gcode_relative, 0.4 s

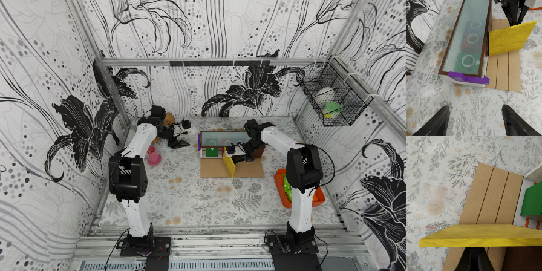R 354 -97 106, -14 56 -82, 96 28 3, 8. L 423 146 204, 23 -72 -65, -97 -15 -17, 62. Camera -146 69 908, 64 -1 -77, -2 -100 0

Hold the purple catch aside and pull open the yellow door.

T1 G91 G1 X13.6 Y-4.6 Z0.0 A0.3 B-0.6 C3.0 S6.2
T2 G91 G1 X-28.4 Y39.9 Z15.1 A11.4 B-8.7 C5.1 S61.8
